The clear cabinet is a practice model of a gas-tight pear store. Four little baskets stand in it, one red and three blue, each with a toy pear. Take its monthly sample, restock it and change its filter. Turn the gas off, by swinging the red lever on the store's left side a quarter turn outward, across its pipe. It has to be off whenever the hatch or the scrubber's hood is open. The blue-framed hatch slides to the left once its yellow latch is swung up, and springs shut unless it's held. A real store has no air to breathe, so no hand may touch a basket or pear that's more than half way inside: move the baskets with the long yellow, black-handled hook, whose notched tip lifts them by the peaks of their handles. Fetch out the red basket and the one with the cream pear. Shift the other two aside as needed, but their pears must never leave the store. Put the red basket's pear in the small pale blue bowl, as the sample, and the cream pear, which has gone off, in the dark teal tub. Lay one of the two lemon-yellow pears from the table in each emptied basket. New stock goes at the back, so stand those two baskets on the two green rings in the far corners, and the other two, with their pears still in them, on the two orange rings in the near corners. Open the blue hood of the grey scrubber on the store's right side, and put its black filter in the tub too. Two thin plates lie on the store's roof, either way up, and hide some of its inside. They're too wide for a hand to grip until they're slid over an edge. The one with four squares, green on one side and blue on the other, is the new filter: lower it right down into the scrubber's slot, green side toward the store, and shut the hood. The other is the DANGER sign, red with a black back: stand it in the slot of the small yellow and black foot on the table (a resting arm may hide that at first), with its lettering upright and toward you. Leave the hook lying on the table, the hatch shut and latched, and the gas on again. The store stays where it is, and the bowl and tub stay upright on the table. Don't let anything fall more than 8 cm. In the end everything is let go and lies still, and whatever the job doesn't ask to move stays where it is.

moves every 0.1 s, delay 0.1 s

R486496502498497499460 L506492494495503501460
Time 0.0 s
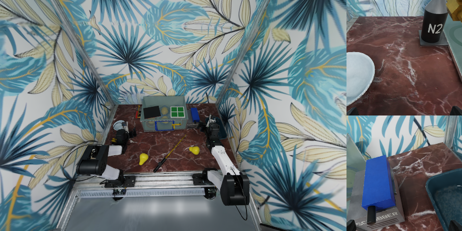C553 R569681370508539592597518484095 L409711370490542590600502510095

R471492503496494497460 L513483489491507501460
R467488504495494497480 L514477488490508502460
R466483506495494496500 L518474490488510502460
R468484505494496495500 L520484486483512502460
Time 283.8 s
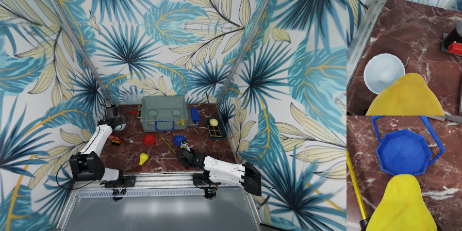C553 R526710322488575565596492528055 L396683374478575563595500532058

R494487509511518506490 L479492531506508499490
R495487508511518505490 L479497532506508499490
R492487507511519505490 L472502536507507500490
R495488507510515504490 L478499530507506500490
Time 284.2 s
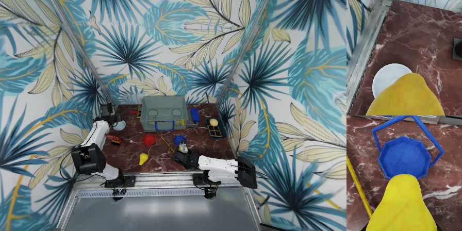C553 R522709323494571570599494515055 L387686380480576562595500531058

R496488506510516504490 L486506524507506500490
R497488505511516503490 L492512520508506500490
R493488504511517503490 L491522519507504500490
R496489505510514502490 L492524514505504500490
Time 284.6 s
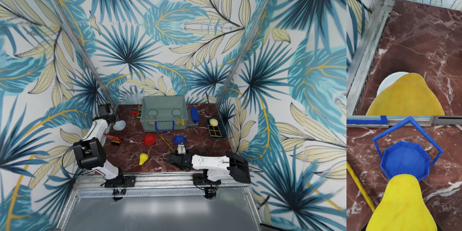C553 R519708322501568573600496502055 L382692384482576562596500529058

R501492513510512502490 L493528513505503500490
R504496519509510501490 L494527513507503500490
R504498523509509500490 L494530514507503500490
R503502526508507500490 L496532512506503499490
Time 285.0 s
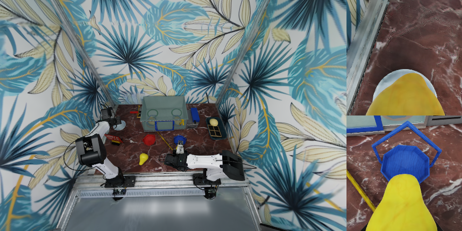C553 R518708324507566575600498493055 L380704383482578560596500529058

R502503526507504500490 L498527511506504499490
R502503524506502500490 L500520510506504499490
R503505520505500498490 L500513510506504499490
R502505515504499497490 L500508510507503499490
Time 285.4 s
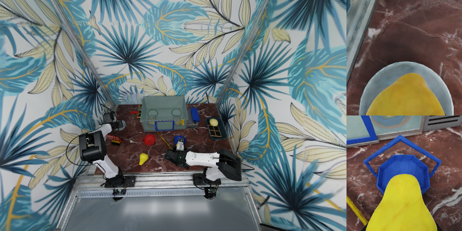C553 R518710330509564576599501487055 L380716383484579559596499528058

R501504510503499497490 L500507509506503499490
R501502506503499497490 L500507508505503499490
R502502504502500497490 L500504508505503499490
R503502502502500497490 L499499507505502500490
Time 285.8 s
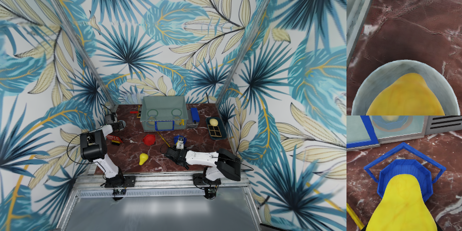C553 R518710333508563577599502488055 L380719383484579559596499528058

R503502501501500498490 L498493507504501501490
R502502500 L496490507504500501490
R502502500 L496488507504499502490
R502501499500500498490 L496487507504499502490
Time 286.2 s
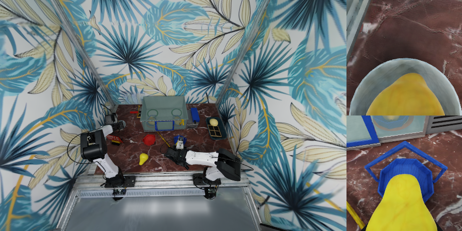C553 R518710333508564577599502488055 L380720383484579559596499528058

R502501499500500499490 L496485508504499502490
R502501499 L496484508505500501490
R502499501 L496483510506500501490
R503499501 L496483511506500501490
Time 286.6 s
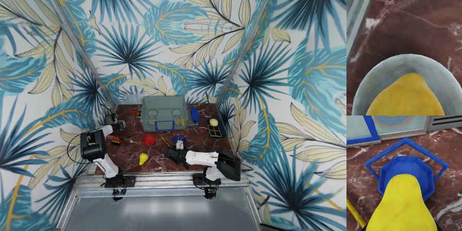C553 R517711332507565576599502489055 L380721382482580557596500529058

R503499501 L497482511506501501490
R503498501 L497483511506501501490
R503498502 L497483511507501501490
R503498502 L498483512507501501490
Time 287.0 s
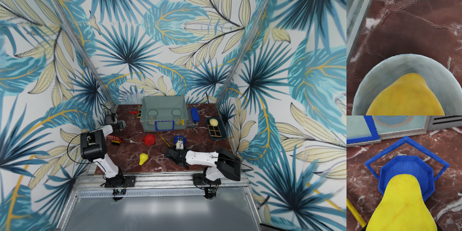C553 R517711332507565575599502489055 L380721381482580557596500529058

R503498502 L498483512507501501490
R503498502 L498483512507501501490
R503498502 L497483511507501501490
R503498502 L497483511507501501490
R503498502 L498483512507501501490
R503498502 L498483511506501501490
R500500500500500500490 L500500500500500500490
R500500500
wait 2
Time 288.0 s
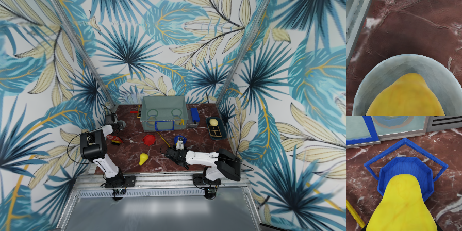C553 R518711332508565576599501489055 L380721381482581557596501529058

hold
R500500500
hold
hold
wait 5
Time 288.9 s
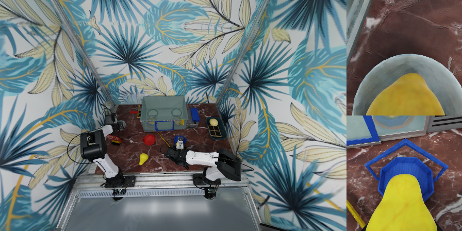C553 R517711332508565576599501489055 L380721381482581557596501529058

L500500500
hold
hold
hold
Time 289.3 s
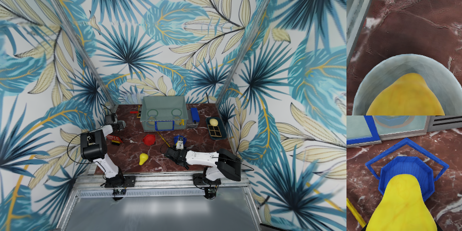C553 R517711332507565576599501489055 L380721381482581557596501529058

hold
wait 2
R502508508500500499490 L500500500500500500527
R504516515500499498490 L500500500500500500527
R504518521 L500500500500500500522
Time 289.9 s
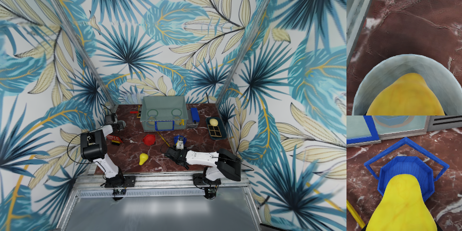C553 R518712333508565575599501489055 L380720382482580557596500529072

R501516524 L500503497
R496510522 L502490490
R494506520 L504477484
R493506518 L505464479
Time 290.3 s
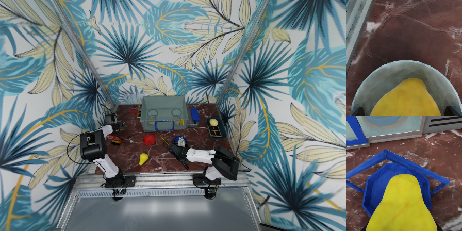C553 R521716340510565575599499488055 L380719381482580558596500529083

R494506513 L504468483
R495507511 L504470483
R496507511 L505471481496500499500
R497509512 L505464480497500499500
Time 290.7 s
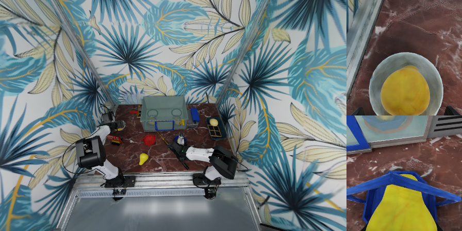C553 R520717343508565575599500489055 L381708377482579558596500529083

R497508510 L503465487
R497509508500499501490 L503460491
R497509508 L503460492
R498511509 L504455491
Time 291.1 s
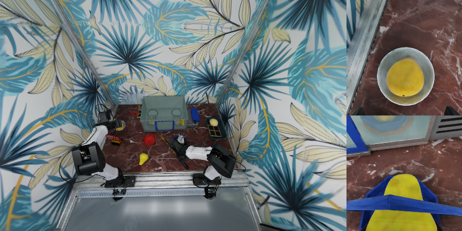C553 R521718346508565575599500490055 L383698372482580558596500529083

R497510507 L504463492
R496507505501500501490 L506463490
R497505504 L507463488498501499500
R498505504502501500490 L508456489
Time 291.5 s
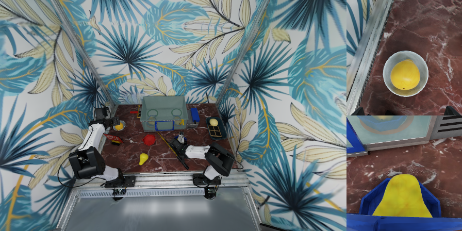C553 R521720348508565575599500489055 L383687371482580558596500529083

R499506503 L507463491
R499505503 L514468483501503500500
R499503502 L521475475500504499500
R499502502 L526472470501506499500
